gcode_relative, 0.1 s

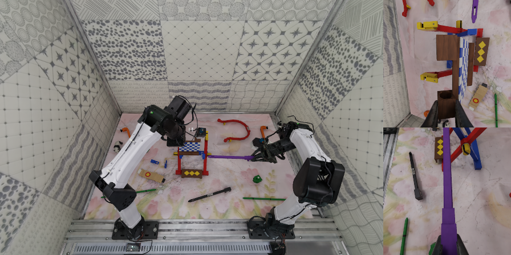R 276 -250 171, -2 70 -71, 100 -3 -6, 16. L 295 97 310, 37 -21 -91, -93 1 -38, 21. Camera -118 57 881, 64 -1 -77, 0 -100 0

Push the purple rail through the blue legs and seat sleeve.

T1 G91 G1 X0.0 Y0.0 Z0.0 A0.0 B0.0 C0.0 S0.0
T2 G91 G1 X0.0 Y0.0 Z0.0 A0.0 B0.0 C0.0 S0.0
